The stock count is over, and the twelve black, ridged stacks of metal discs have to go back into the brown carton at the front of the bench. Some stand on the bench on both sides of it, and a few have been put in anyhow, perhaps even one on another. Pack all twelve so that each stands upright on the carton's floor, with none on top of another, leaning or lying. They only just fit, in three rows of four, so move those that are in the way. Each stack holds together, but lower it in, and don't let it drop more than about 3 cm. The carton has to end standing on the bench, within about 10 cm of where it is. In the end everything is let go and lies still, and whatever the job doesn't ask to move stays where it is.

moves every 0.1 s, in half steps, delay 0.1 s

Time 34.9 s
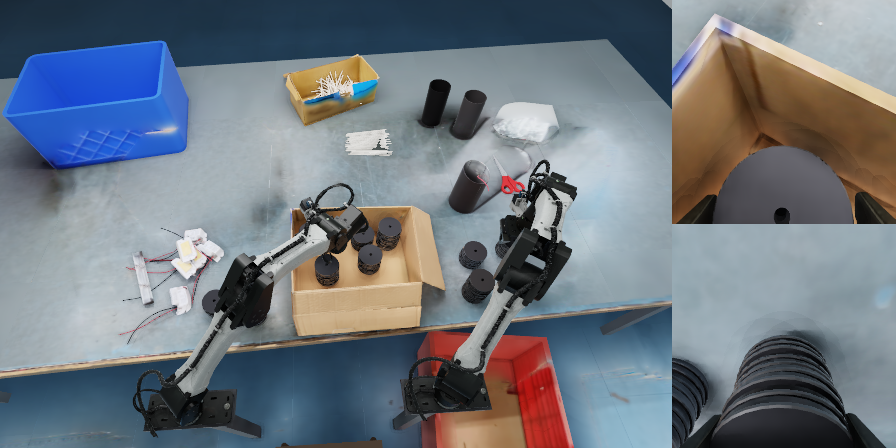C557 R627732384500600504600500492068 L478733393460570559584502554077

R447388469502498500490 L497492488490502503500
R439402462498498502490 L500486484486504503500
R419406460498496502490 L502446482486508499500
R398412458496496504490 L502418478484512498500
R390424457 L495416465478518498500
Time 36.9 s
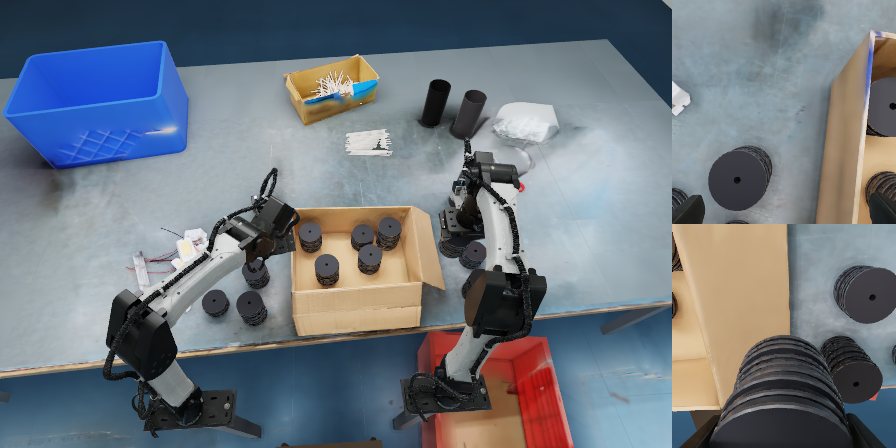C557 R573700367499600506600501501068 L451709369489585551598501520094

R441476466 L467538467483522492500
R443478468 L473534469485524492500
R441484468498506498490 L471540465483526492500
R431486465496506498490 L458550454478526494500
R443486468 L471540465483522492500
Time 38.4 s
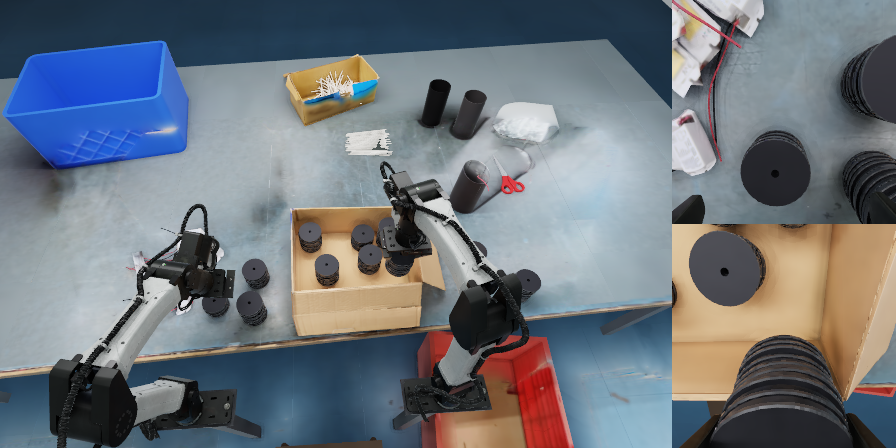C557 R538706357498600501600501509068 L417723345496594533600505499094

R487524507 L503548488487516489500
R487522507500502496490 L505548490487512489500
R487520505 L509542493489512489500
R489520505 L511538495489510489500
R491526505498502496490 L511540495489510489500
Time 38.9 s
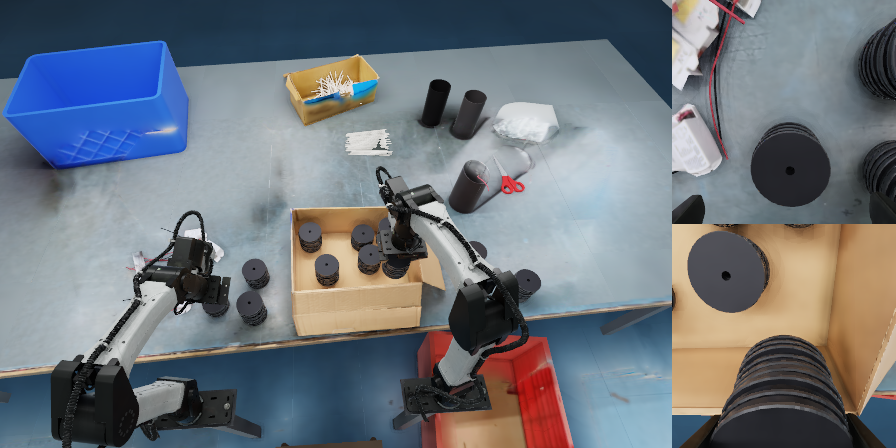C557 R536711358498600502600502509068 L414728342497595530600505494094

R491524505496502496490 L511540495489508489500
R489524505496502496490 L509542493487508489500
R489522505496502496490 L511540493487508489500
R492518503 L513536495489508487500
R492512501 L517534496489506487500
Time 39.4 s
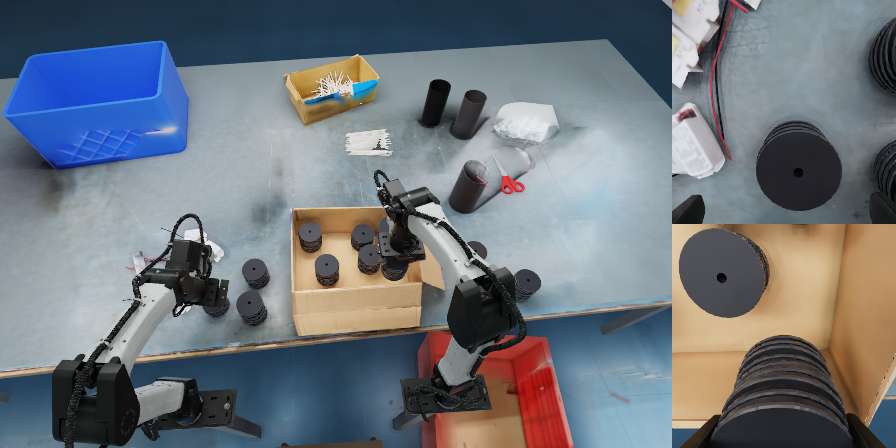C557 R536713358499600500600501509068 L412729342497595530600506493094

R492510501 L518532496487506487500
R494510501 L518528496487506487500
R494508501 L518528496487506489500
R496508502 L517522496491504489500
R498504502 L512512497495504491500
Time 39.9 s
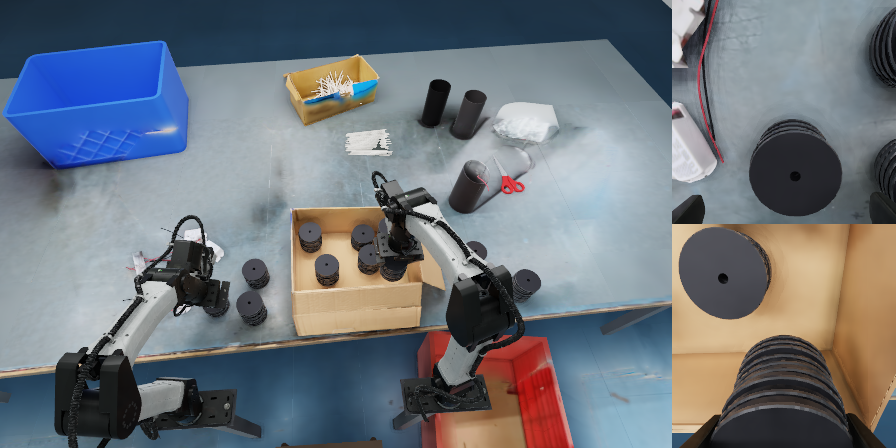C557 R535715358499600499600501508068 L413732342500596526600503491094

L508506499499502494500
L504506498
L502504498
hold
hold
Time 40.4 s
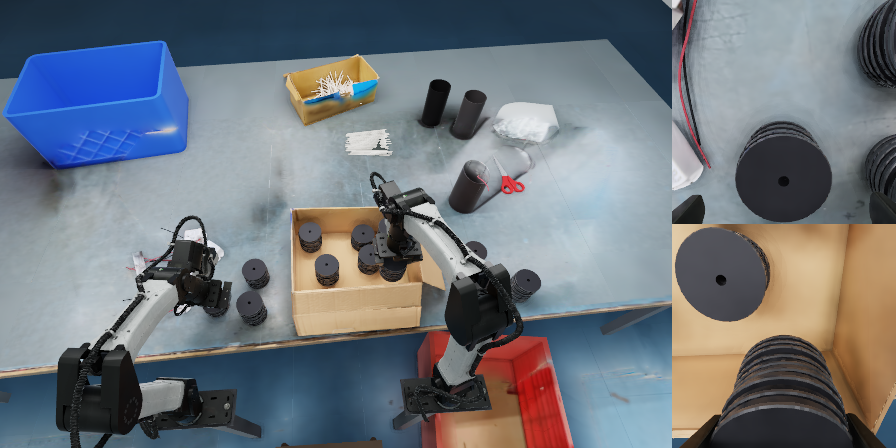C557 R535715358500600499600500508068 L414733342503597526600499490094

hold
R500510500
R498522500
R500522500
R500516498
R500508500
R500506500
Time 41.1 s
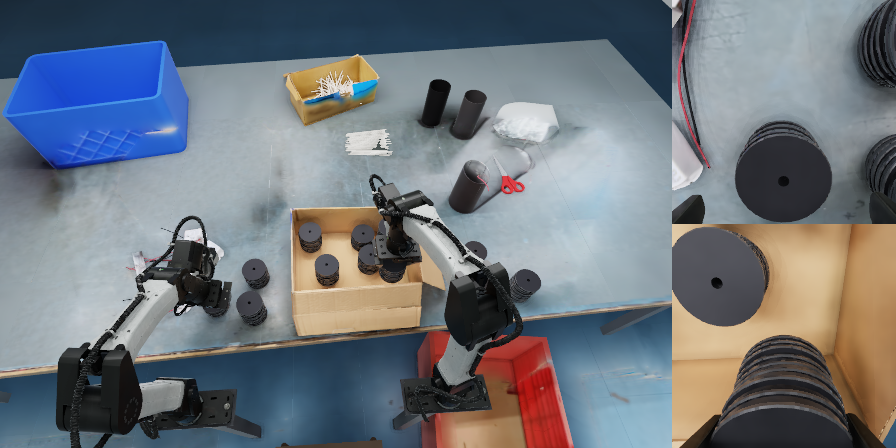C557 R535717358500600500600500508068 L414733342503597525600499490094

R500506496
R500504496
hold
hold
R497510506504500500490
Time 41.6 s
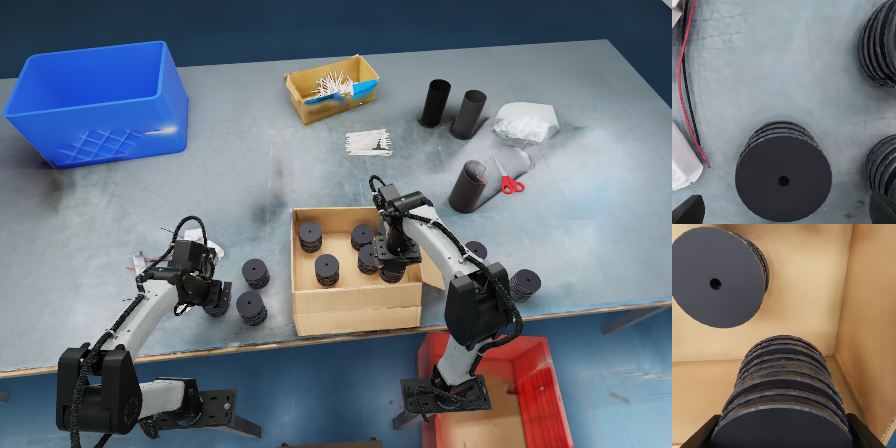C557 R535718358500600499600500508068 L414733342503597525600499490094

R495522512506500503490
R494546516510500503490
R492560517512500505490
R494570516512500505490
R494568516514500505490
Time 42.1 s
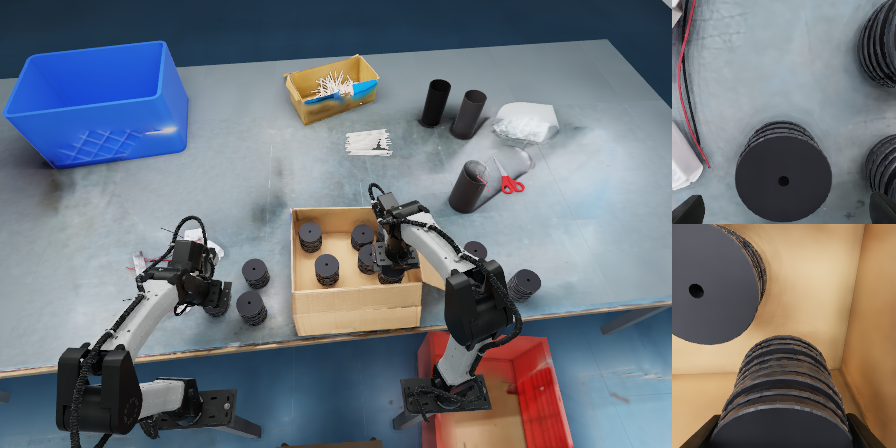C557 R535727358500600500600500508068 L414733342503597525600499490094

R494552516512500505490
R495538512510500505490
R495518512508500503490
R497508506
R497500506504500502514
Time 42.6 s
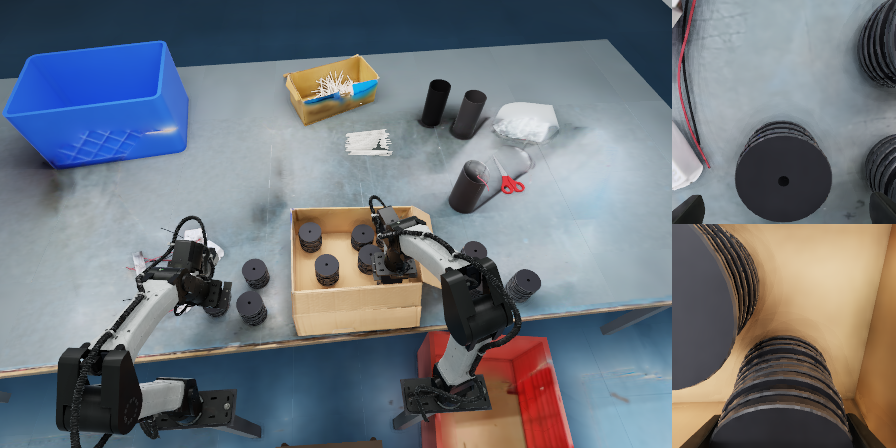C557 R535736357499600503600500508068 L414733342503597525600499490094

R499498506502500502508
R500498504502500502507
R500498504
R500498504
hold
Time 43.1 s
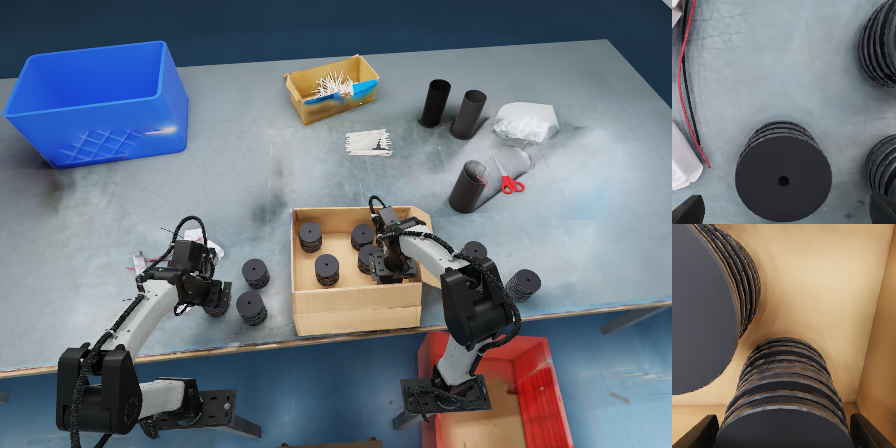C557 R535737358499600504600501508076 L414733342503597525600499490094

hold
R500464500504498500500
R500430496
R478396496512490501500
R456370498520484500500
R434400502522482500519
R425444505518484498519
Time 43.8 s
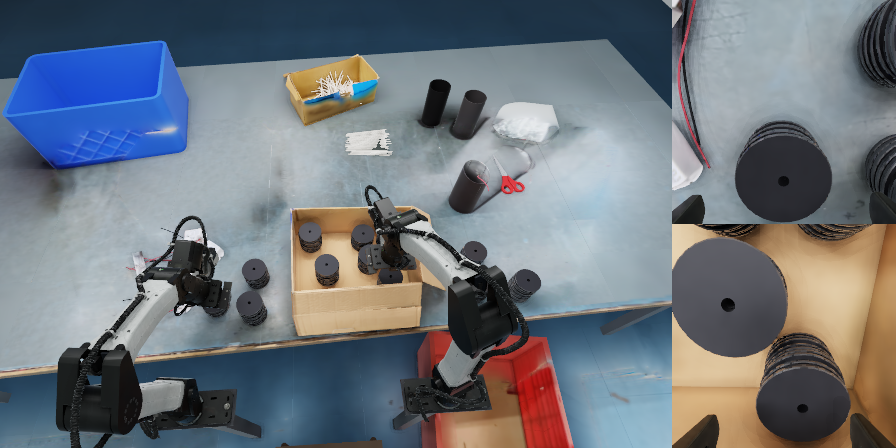C557 R530724359496599512599502514080 L414733342503597525600499490094

R430480513514490497510
R448494517510496497500
R439496526514498499500
R429492531518496502500
R410488536524492504500
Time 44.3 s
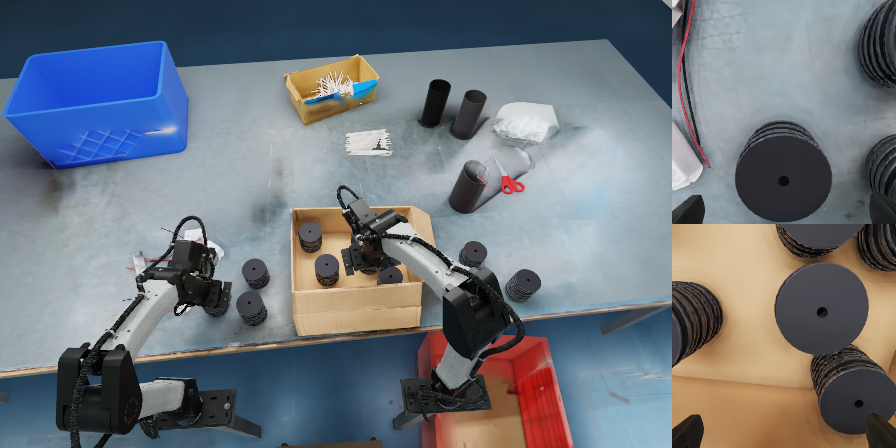C557 R517721359496598518597500523094 L414733342503597525600499490094

R420486535522494506500
R420490535522494506500
R425492533520496506500
R423494531520494506500
R429494527518494506500
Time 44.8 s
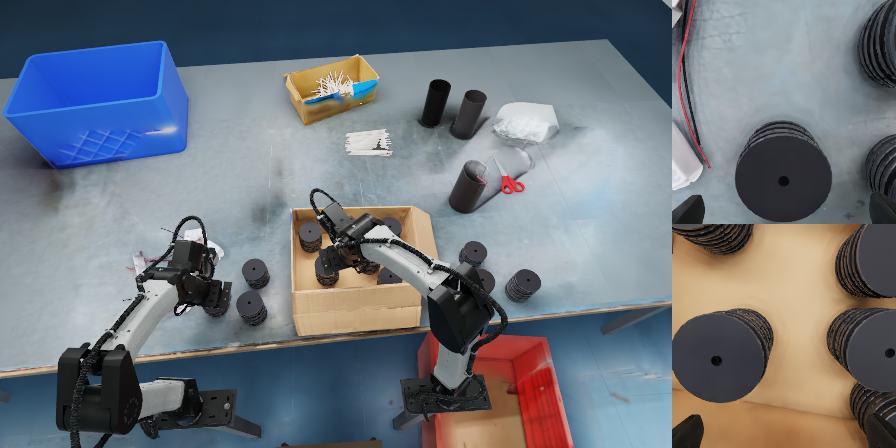C557 R503721361492596526595500531094 L414733342503597525600499490094

R441492526516496506500
R455498526514498505500
R466504523512500503500
R472510519510500503500
R474514518508502501500
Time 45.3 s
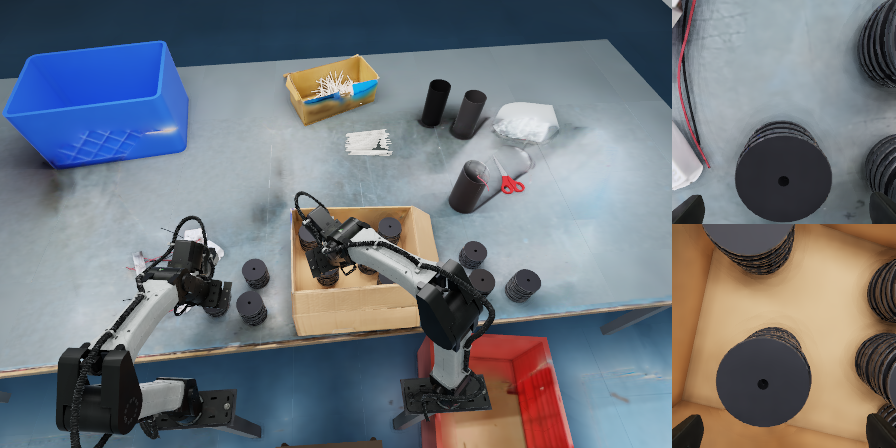C557 R495722363489595530594499535094 L414733342503597525600499490094

R477516514508500501500
R479518512506500501500
R481518512506500501500
R485520511
R489518507
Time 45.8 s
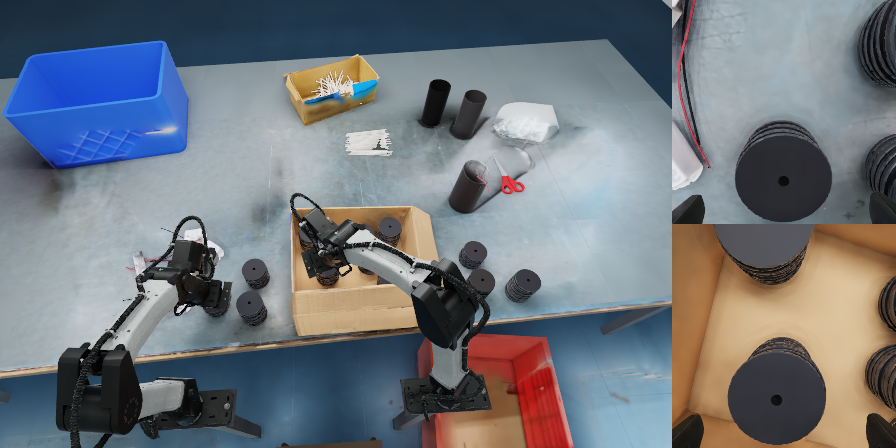C557 R492723364488594532593500536094 L414733342503597525600499490094

R493516505
R495514506
R496514504
R496514504
R498514504
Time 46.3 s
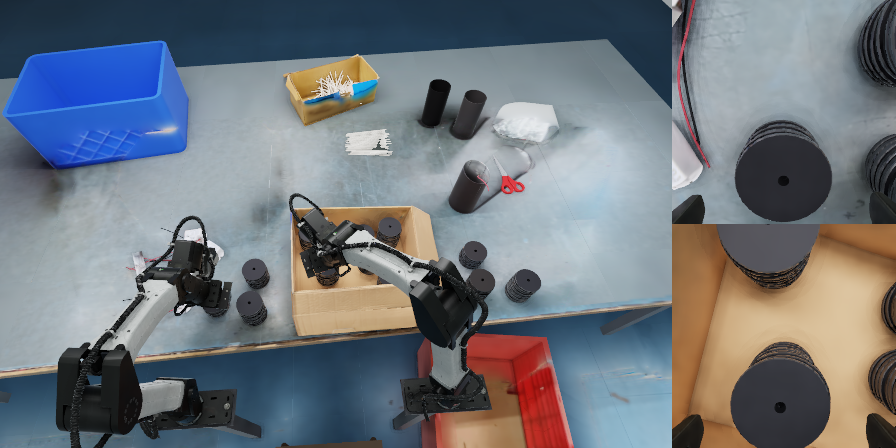C557 R491724364488594533593499536094 L414733342503597525600499490094

R498510502
R500504502
hold
hold
hold
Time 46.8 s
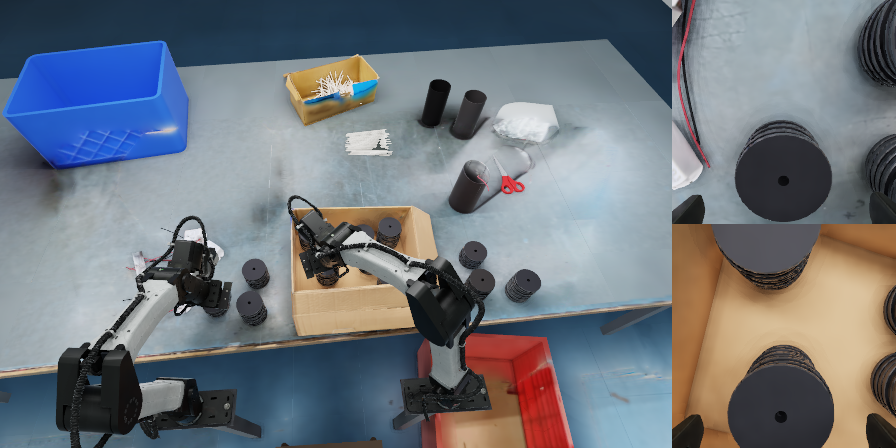C557 R491726365489593534593498536094 L414733342503597525600499490094

hold
R494516503504500504500
R485534509509500509500
R489540505507500507500
R491530505507500507500
R491510509505500507495
R495502508504500504495
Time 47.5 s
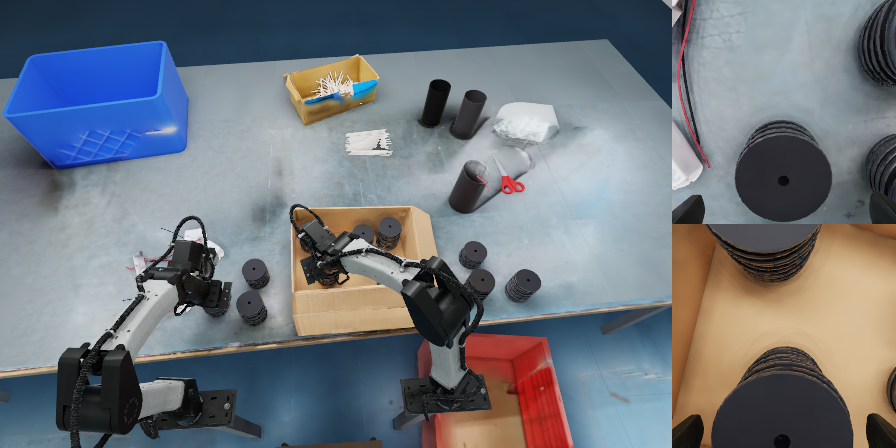C557 R491733364488593535593499536093 L414733342503597525600499490094

R495496506502500502492
R498496504502500502495
R498496504
R498496504
hold
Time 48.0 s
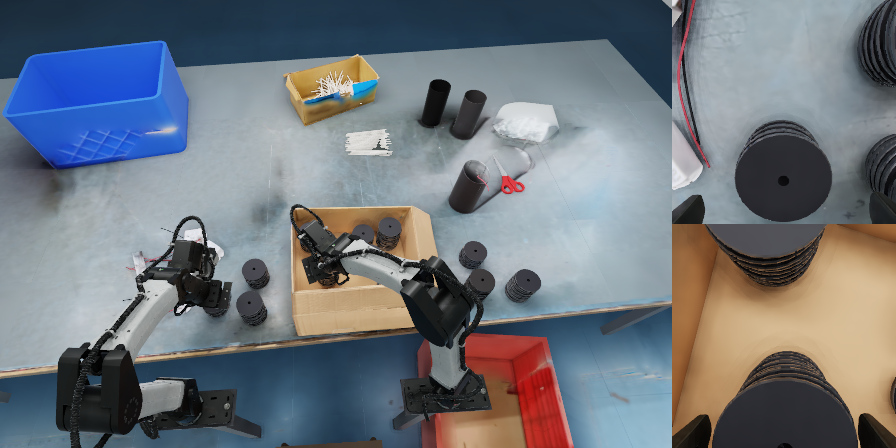C557 R490733364487592536593500536085 L414733342503597525600499490094

hold
R500498502500500500495
R500498502500500500495
hold
hold
hold
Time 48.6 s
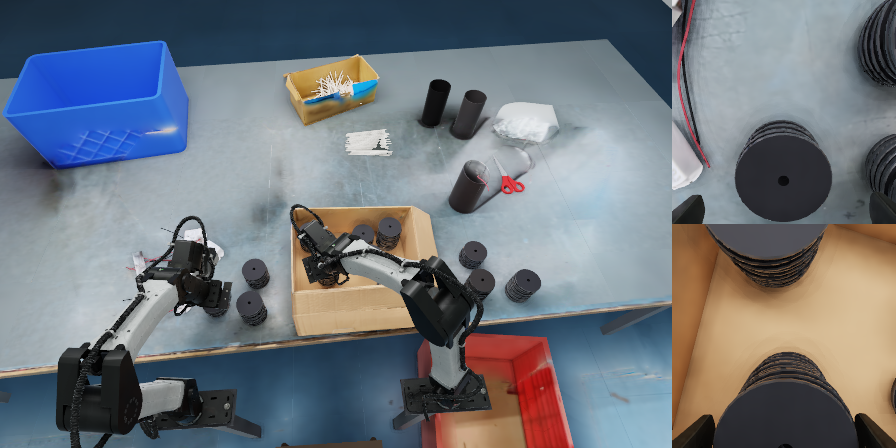C557 R490733364486592536593500536080 L414733342503597525600499490094

hold
R500498502500500500495
R500498502500500500495
hold
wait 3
R498498500500498500460
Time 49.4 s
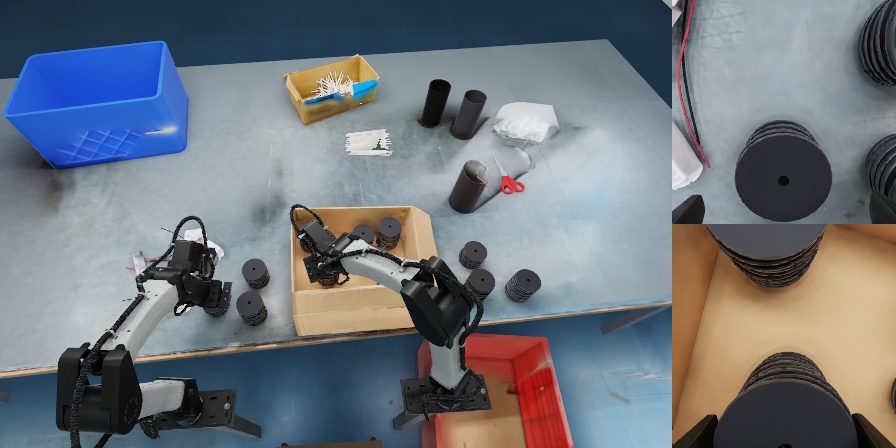C557 R490733364486592536593500536076 L414733342503597525600499490094

R498498500500500500460
R498498500500498502460
R498498500500498502460
R498498500500498502460
R494478503504498504490
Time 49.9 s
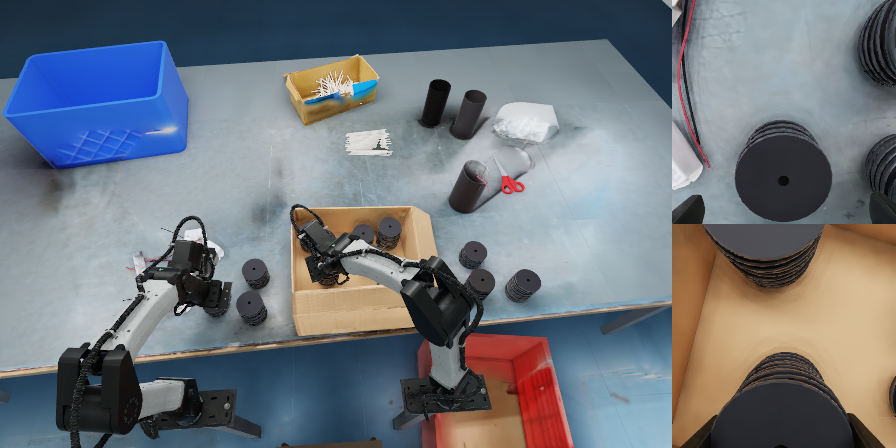C557 R490733365487592537593499536067 L414733342503597525600499490094

R489456509505498507490
R491432515507498509490
R490410519511496509490
R501396530508488505490
R518390540502482500490
R534376564502476498490
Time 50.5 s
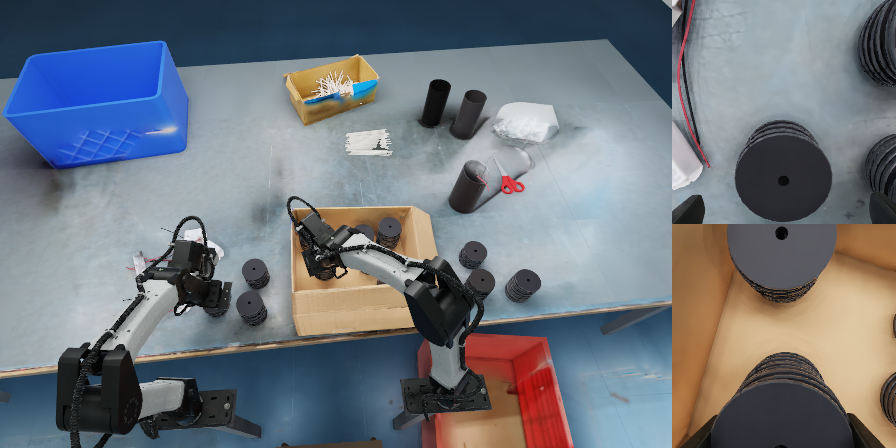C557 R488724367484592537592500539067 L414733342503597525600499490094

R543380576500470496490
R544398589500466496490
R539414592500464496490
R526464559496472496490
R514500523494478495490
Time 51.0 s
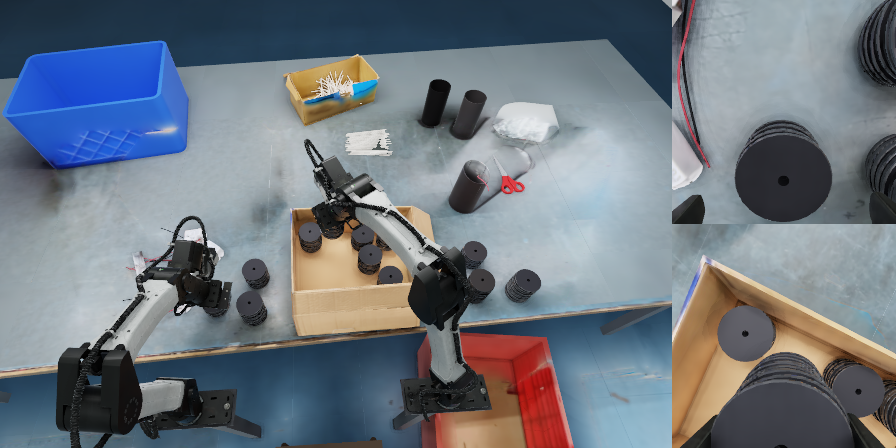C557 R495702389479589539587499549067 L414733342503597525600499490094

R505526494490484495490
R495526491490486499490
R494518499494490501490
R494512501498494504490
R496506504500496504490
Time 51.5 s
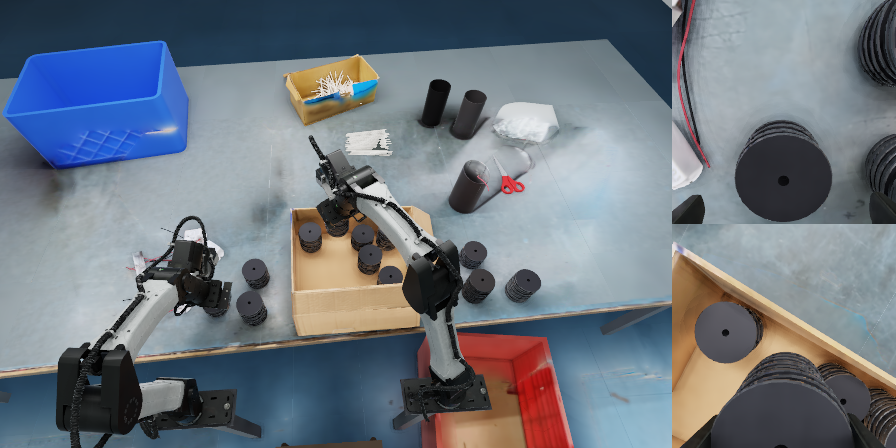C557 R497707391480592533583498555067 L414733342503597525600499490094

R495504506
R497508508500496504490
R497510508
R497508508
R499500508
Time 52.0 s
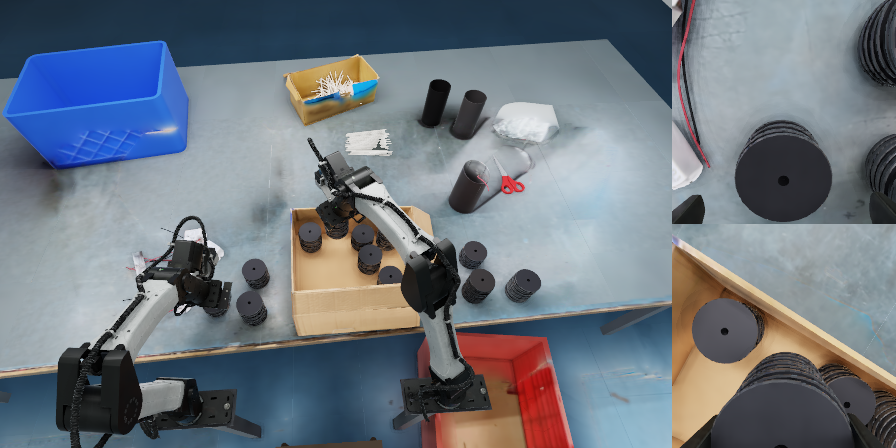C557 R497710391481593531583498556067 L414733342503597525600499490094

R499494508
R499494508
R499494508
R497494506
R496494504
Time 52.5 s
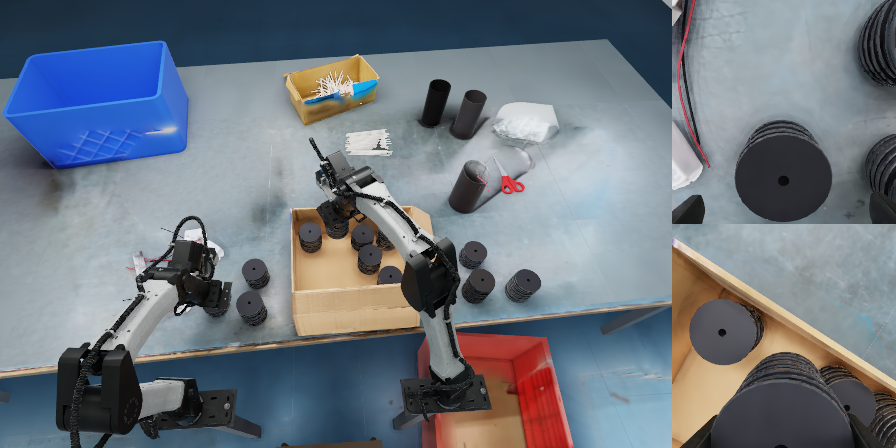C557 R497710391480593530582499557067 L414733342503597525600499490094

R496492502
R498492500
R500492500
R500492498
R500490498
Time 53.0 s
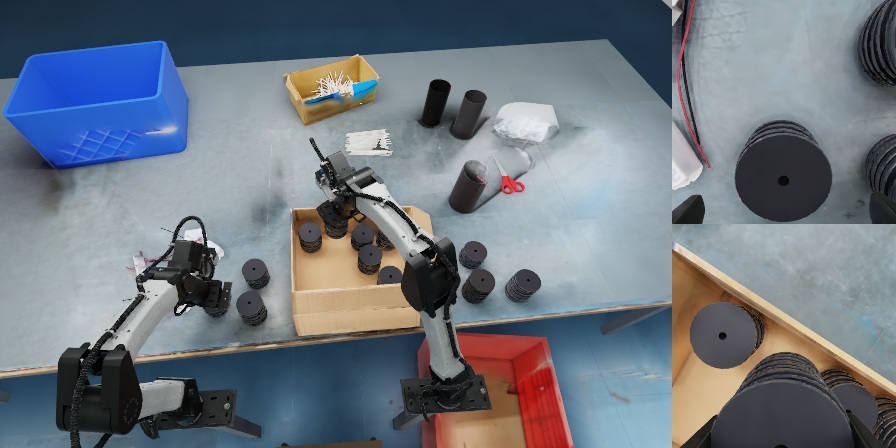C557 R497711392479593531582500557067 L414733342503597525600499490094

R500490498
R500490498
R500490498
R500490498
R500490498
R500492498
R500490498
R500492498
R500492500
R500494500
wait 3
R500492498 L498514502504500500500
R503484494 L498530502506498501500
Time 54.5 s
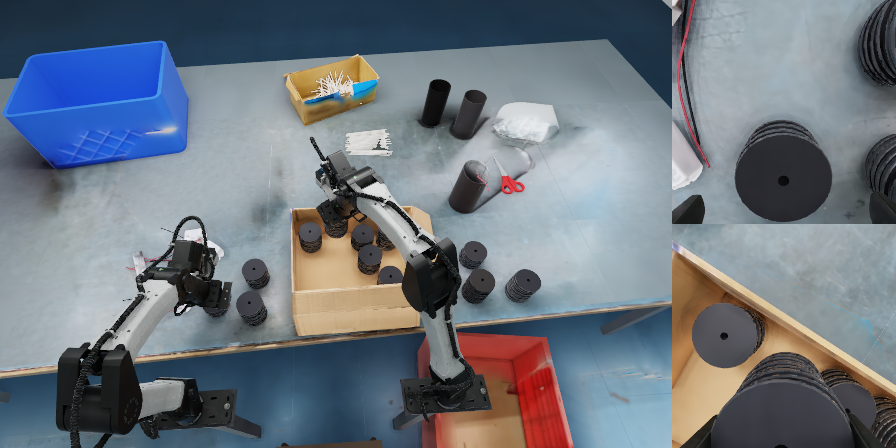C557 R497710392478592531582500557067 L414733341503597525600499490094

R503486494 L498526504506500501500
R502486496 L499510514510500499500
R502486496 L498496522512500499500
R502490496 L498496520510500499500
R502490496 L499498514508500501500
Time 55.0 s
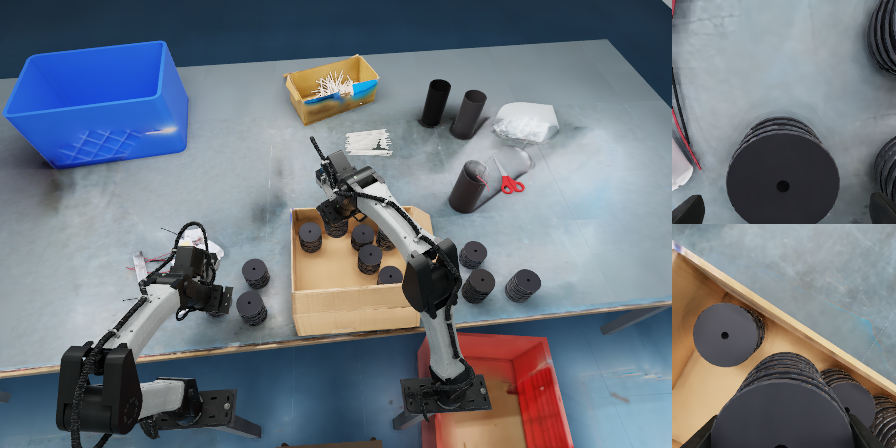C557 R497709392478592532582500557067 L414737340503597525600499490094

R502490496 L499498514506500501500
R500488498 L497498510
R500490500 L497498508
R498510504 L499514514510500499500
R497536506 L500530520518500500500
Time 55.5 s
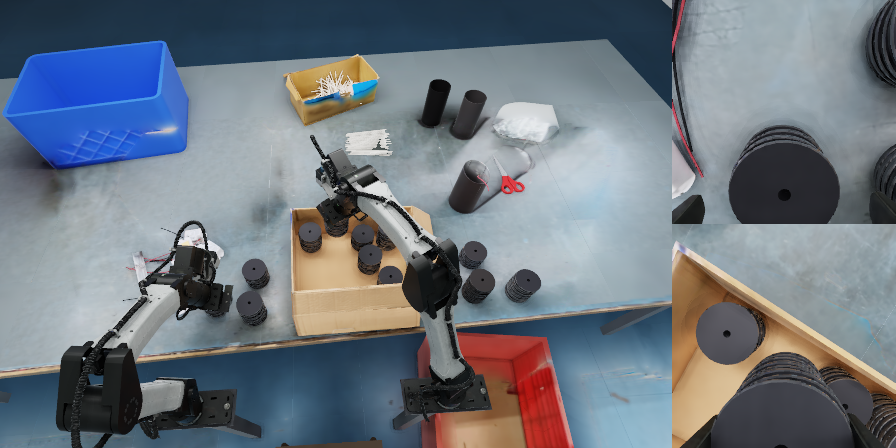C557 R497708391478592532582500557067 L414737342503596528600499490094

R498538504 L501536512516500500500
R498536504 L501528508514500499500
R495526506 L501510512510500499482
R495520510 L501502510506500501482
R495520508 L501496508504500500460
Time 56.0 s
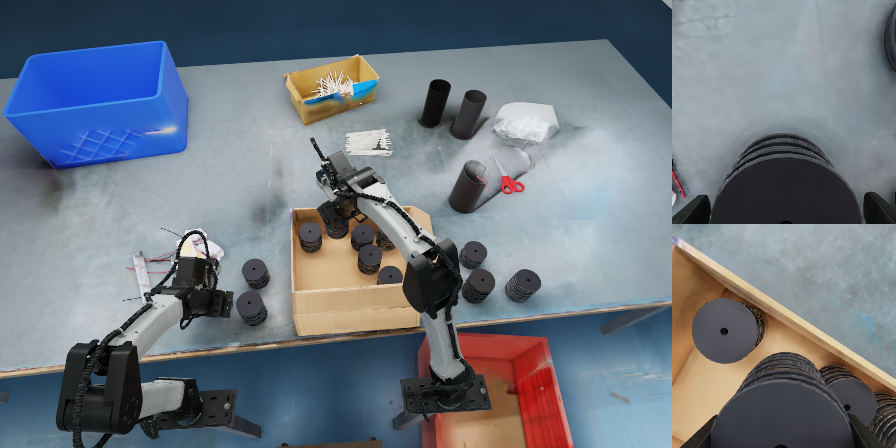C557 R497710391479593531582500557067 L414744341504594533600499491082

R497518506 L499498506502500500460
R498512504 L500498504502500500460
R498506504 L502498504502500500460
R498506502 L502498502502500500460
R500506500 L501484506
